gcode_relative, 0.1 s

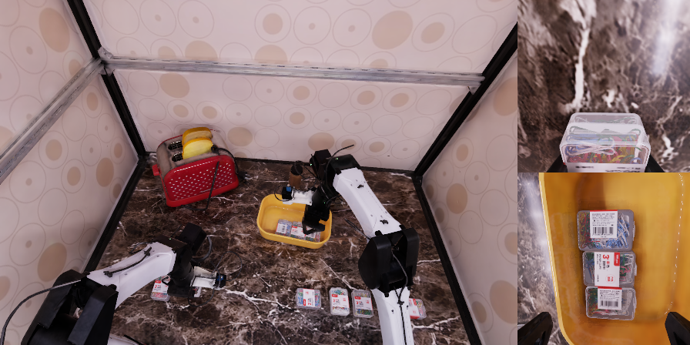R 424 -106 107, -6 24 -97, 98 -17 -10, 91. L 213 239 19, 1 1 -100, -100 0 -1, 49. Camera -44 24 859, 65 4 -76, 8 -100 2

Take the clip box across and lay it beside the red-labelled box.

T1 G91 G1 X-0.5 Y-0.5 Z0.1 A0.0 B0.1 C0.0 S91.6
T2 G91 G1 X0.9 Y-0.2 Z0.0 A0.0 B0.0 C0.0 S6.3
